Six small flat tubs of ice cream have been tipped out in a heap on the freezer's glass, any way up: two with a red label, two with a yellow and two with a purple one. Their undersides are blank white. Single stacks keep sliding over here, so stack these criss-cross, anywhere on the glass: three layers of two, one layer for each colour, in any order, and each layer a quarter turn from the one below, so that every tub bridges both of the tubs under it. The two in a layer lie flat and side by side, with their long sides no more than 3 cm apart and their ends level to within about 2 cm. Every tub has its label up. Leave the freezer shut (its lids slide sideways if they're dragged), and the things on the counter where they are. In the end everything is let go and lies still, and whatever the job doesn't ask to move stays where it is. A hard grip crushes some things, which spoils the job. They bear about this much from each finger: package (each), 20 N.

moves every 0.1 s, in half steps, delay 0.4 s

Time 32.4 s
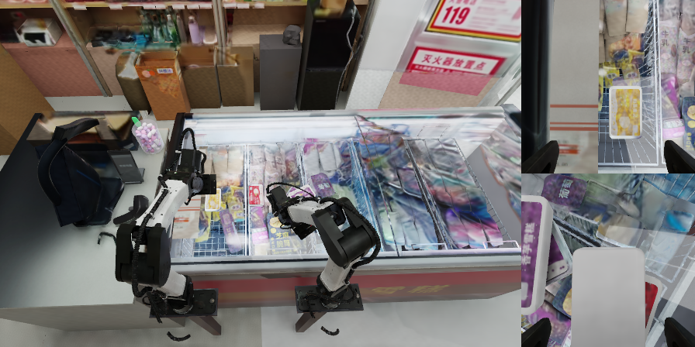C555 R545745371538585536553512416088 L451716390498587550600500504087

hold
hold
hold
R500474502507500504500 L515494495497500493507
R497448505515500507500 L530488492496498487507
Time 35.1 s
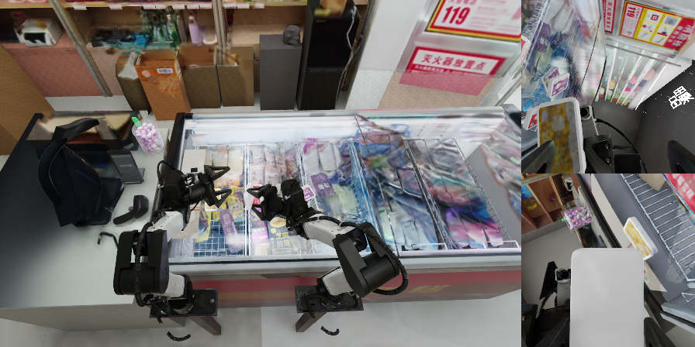C555 R494711376418535546512588454061 L480698385583516554499405530093

R486452497516492513500 L503508495
R486452497516492513500
R488456498514494513500
R492464500512496511500
R496472501509498506500
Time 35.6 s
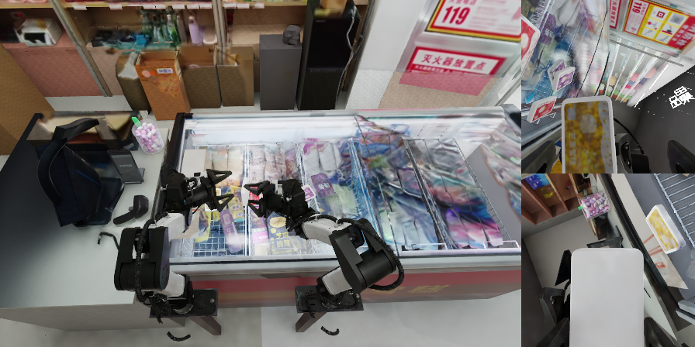C555 R492706376414524545505591460061 L481702383585517550498406535093

R498482502507500504500
R498490502
R500492502
R500494502
hold
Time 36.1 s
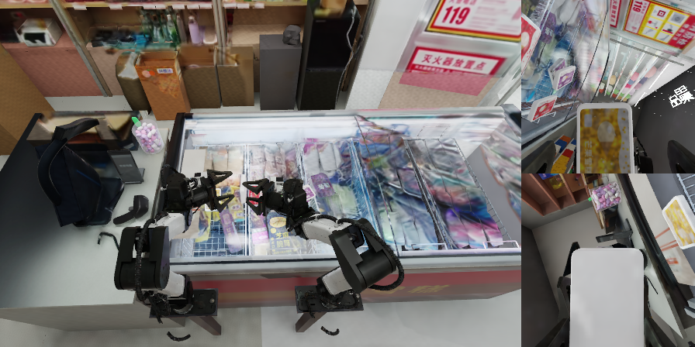C555 R490701376412518544501593464061 L482703383585517550498406535093

hold
L510500502
L520502502498500498500
L534502503499502496500
L539502508
L535498511
L528494514500492498500
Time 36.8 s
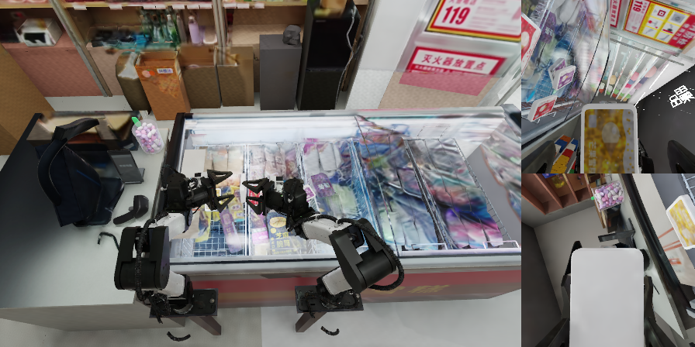C555 R490701376412517544500594466061 L483703382586517549499406535093

L515494515500490498500
L507496516500490500500
L501498516500490500500
L497498514500490500500
L497498514500492500500
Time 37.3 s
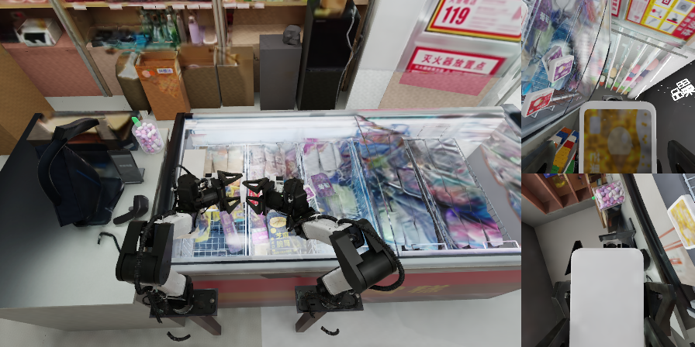C555 R490700376412516544500594466061 L491704381588515545498406535093

L498498512500492500500
L498498512498492500500
L498498510500494500500
L496498507
L499498504
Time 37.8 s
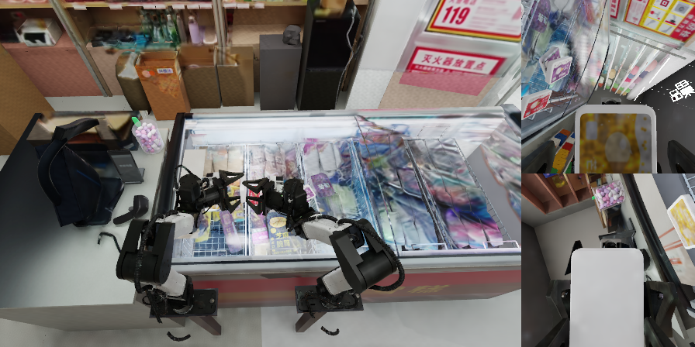C555 R490700376412516544500594466061 L491703382588515546498406535093

hold
hold
hold
hold
L500498500500500500473
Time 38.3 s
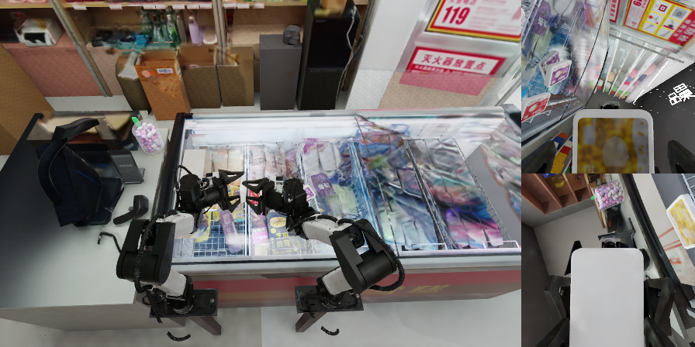C555 R490700376412517544501594466061 L491703383586515548497407536093

L500498500500500500473
L500498500500500500477
L500498500500500500491
L500498500500500500495
hold
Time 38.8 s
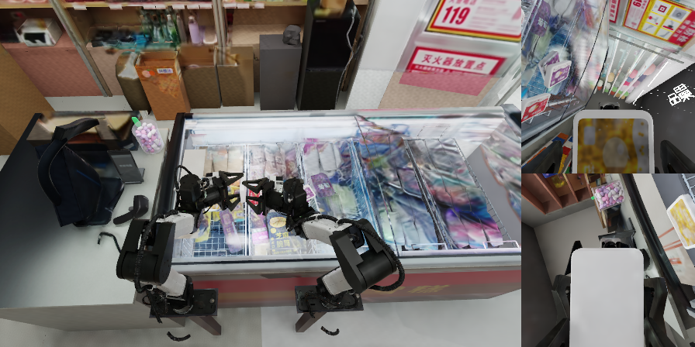C555 R490700376412517544500594466061 L491703383586515548497407536074

hold
hold
R500500500500500500528
R502500500500500500528
R520500500500500500516 L480500500
R539504500 L462500498
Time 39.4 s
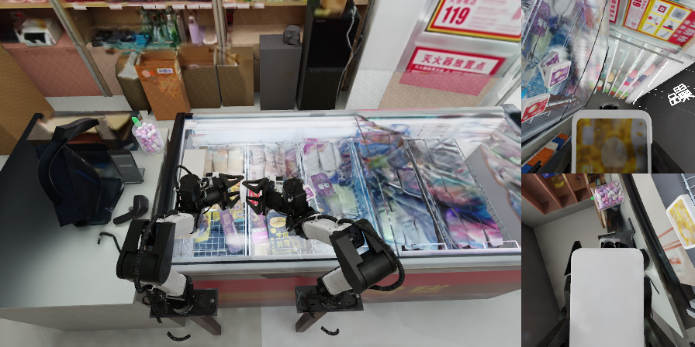C555 R490700376412517544501594465061 L491703383586515549497407535060

R558506497 L444500497
R573516494494496499500 L432500493
R573514490492496490507 L442480493510510510500
R569510489489498482507 L454460495519514518500
R565524491482504468500 L471462500522518531500
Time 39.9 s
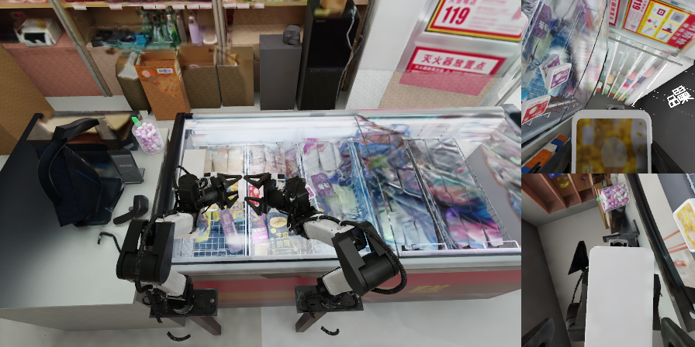C555 R493697378412514546499595469088 L488704384585516550496407536060

R562538498474510456500 L479478502522518543500
R569582510459518439500 L485530501510518561500
R584624519444528425500 L485572505501516576500
R607648527438540412500 L489594514504514593500
R622660531436548403500 L495610517504516605500
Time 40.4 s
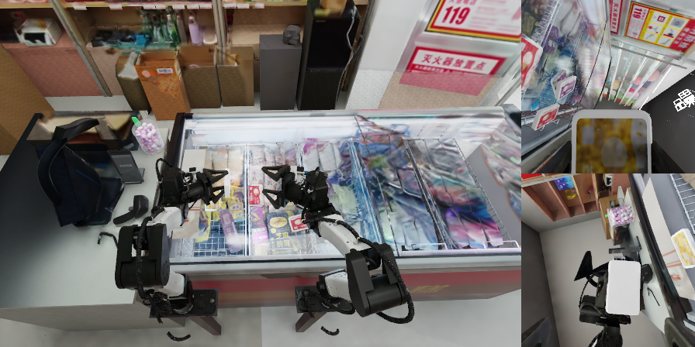C555 R507690381417518553504597474094 L477701388583521552505405531060

R633664527437550398500 L498616518504516611500
R638658524440552394500 L491610525510514614500
R633650518444552393500 L485602534514512615500
R622642510446550393500 L480596539518510616500
R606628499447550396500 L476584540519508610500
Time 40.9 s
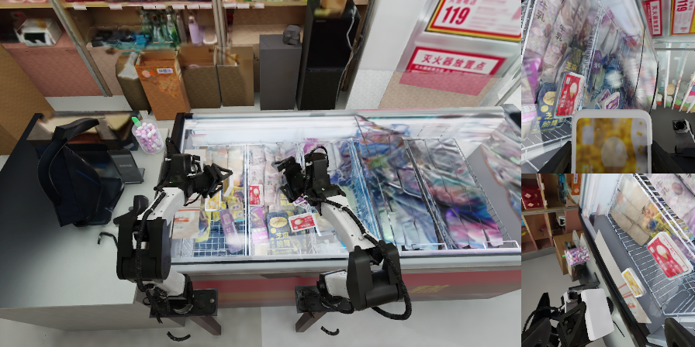C555 R521700390445559560535581453094 L478710393568555548551417522060

R597614493451552398500 L472572537520506606500
R585600474458544416500 L463566521513504586500
R576590454465536432500 L457560510509502569500
R566564446473526454500 L460534508507500544500
R553542451478518467500 L467516510507500528500
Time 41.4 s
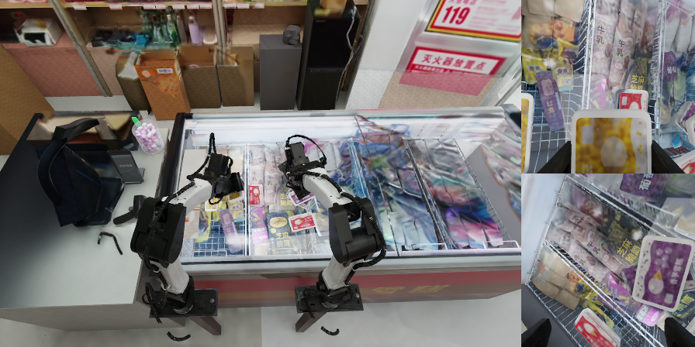C555 R537722401507588548554537424094 L482729397527583548593464509060

R538530461482514478500 L476508507505500517500
R532530462481510482500 L483510503502500511500
R528532463481508484500 L487512502500500508500
R526532462480508486500 L488512500498502508500
R521530465482506488500 L490512498499502506500
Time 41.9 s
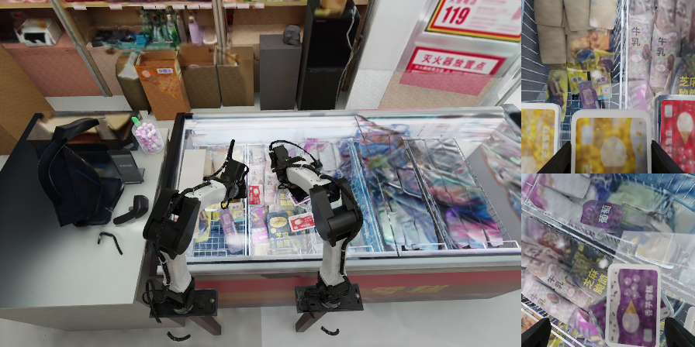C555 R544731401537585536549515414094 L478737398501586552600495507060

R516520473485504491500 L493512496
R510512480491502494500 L495508497
R507506487495500497500 L496504499
R502504492
R501504494
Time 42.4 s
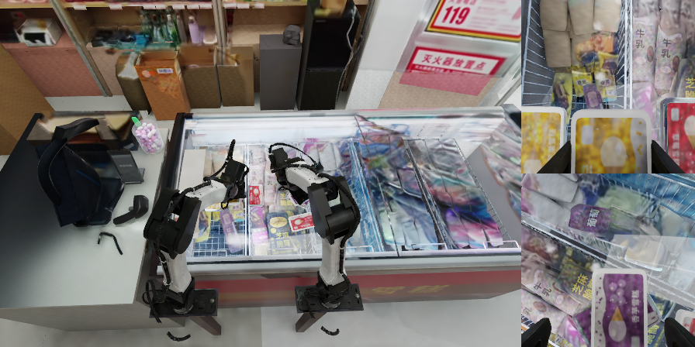C555 R546733398542585531547509412094 L477738398499585552600498506060

R501504496
R501504496
R501504496
R501504496
hold
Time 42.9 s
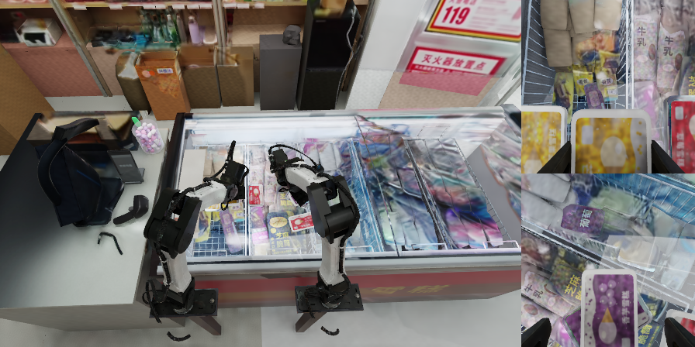C555 R547734396544585528546505412094 L477739398498585552600499505060

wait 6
R497510504 L502510500
R497520504 L504520501500498500500
R497532505 L504532503
R496544507 L503540505502496500500
R496544509 L501536504
R496540511 L501530506
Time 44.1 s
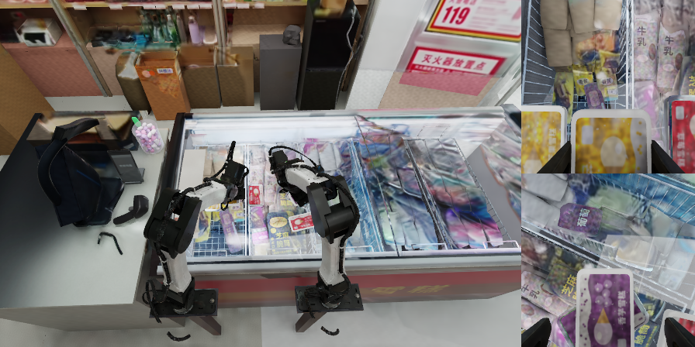C555 R547735395545585527546504411094 L477739398498585552600499505060

R493528513 L502516509504496499500
R493520513 L504508511504496499500
R496514511 L502502509
R496510507 L503500507
R497508505 L501500506
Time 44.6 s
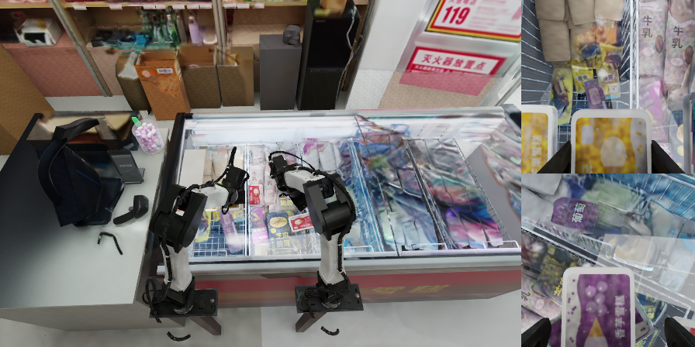C555 R548742395545585527546503411094 L477747398497586551600500505060

R497508505 L501500504
R497506505
R497506505
R497506504
R497502504
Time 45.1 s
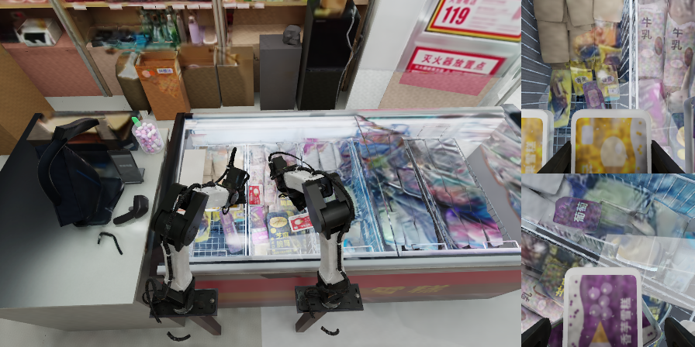C555 R547743396545585528546504411094 L477748398497586552600500506060

hold
hold
hold
R500500502500500500473 L502498502502502500511
R500500502500500500473 L502498502502502500511
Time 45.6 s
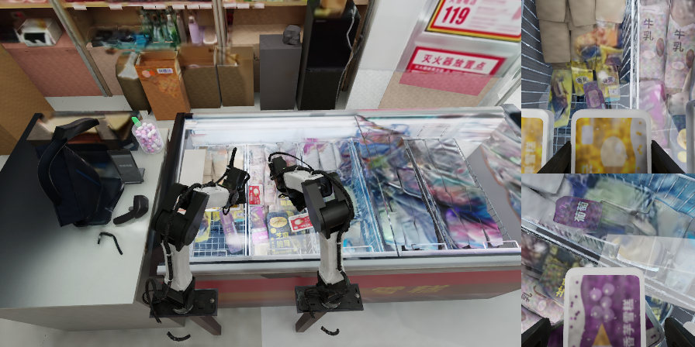C555 R547744396544585528546505411094 L477748398496585552600500507060

R500498502500500500477 L502498502500502500506
R500498502500500500491
R500496502500500500495
hold
hold
